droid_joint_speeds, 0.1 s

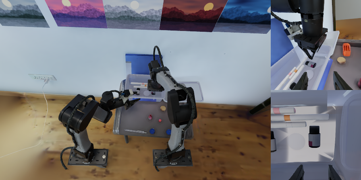R joints 13 110 83 -51 4 17, 395 -151 84, 21 -3 -98, -8 -100 2, 39. L joints -24 105 27 72 42 13, 317 -35 139, 40 -91 -8, -91 -39 -15, 43. Camera -116 -32 913, 52 1 -85, 1 -100 0

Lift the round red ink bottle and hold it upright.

[0.17, -0.47, -0.27, -0.42, -0.16, 1.73, 0.58, 0.00, 0.00, 0.00, 0.00, 0.00, 0.00, 0.52]
